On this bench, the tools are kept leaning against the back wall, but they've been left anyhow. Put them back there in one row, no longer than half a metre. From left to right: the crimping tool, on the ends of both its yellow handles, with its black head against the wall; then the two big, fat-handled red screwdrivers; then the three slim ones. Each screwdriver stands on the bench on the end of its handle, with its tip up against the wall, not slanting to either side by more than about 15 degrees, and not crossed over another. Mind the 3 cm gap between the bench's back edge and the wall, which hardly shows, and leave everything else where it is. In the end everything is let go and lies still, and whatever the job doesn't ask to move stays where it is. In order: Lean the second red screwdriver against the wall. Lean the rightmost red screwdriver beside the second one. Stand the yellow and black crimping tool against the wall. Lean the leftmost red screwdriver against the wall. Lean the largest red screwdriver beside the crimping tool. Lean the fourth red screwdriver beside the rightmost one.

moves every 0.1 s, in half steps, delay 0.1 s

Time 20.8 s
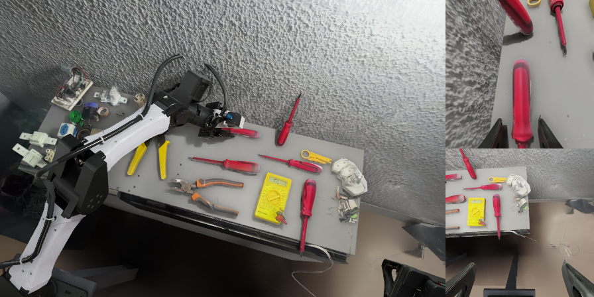C569 R570609243515587548595501468092 L508684337577564497477522405036

L510500498
L510500498
L507502496
L506502499500498502464
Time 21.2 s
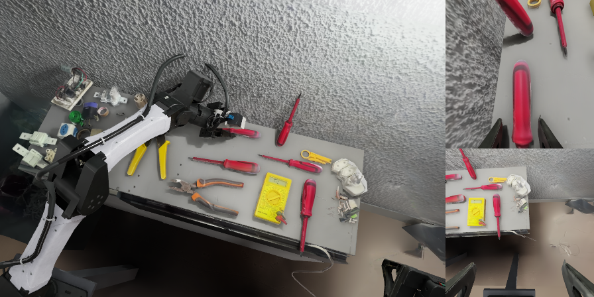C569 R570609243515587548595501468092 L509684336576565497477523405036

L500500502500498500464
L499500502500498500479
L499500502500498500479
L498500500500500500479
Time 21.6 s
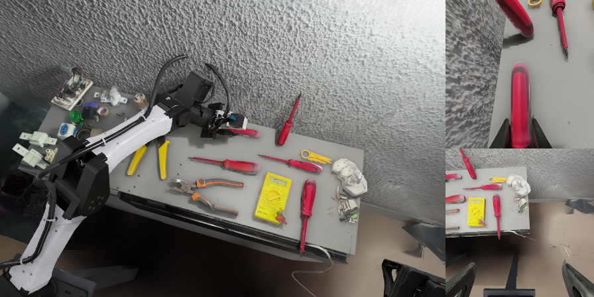C569 R570609243515587548595501468092 L509684336576565498478523405022

hold
hold
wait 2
R488510509505494497460 L497484495
R476520518508490492460 L496466491
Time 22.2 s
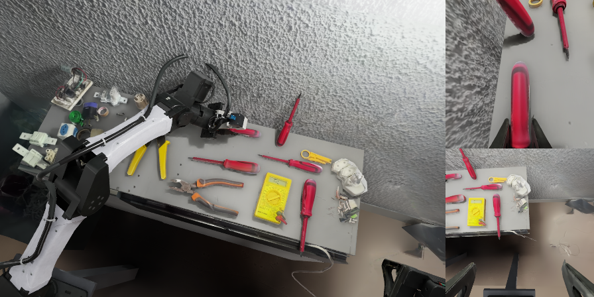C569 R571609244515586548595501469082 L509684336576565498478523405022

R457536527514484488478 L494444483496498501490
R446544530517480485495 L492422475492494502490
R457540519512486489500 L495418479494492500490
R457542519511486487500 L501416479489486499490
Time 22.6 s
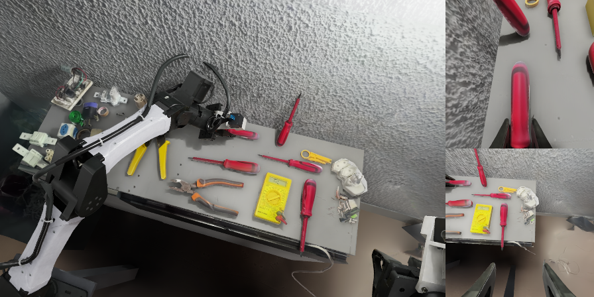C569 R564614250515579559598497480049 L508682334574567496479518404022

R456546530516484483500 L499426473480480501490
R458544523511486487500 L496442474478480503490
R458548521511486487500 L495446472476478504490
R456548530516486483500 L493446473472476505490
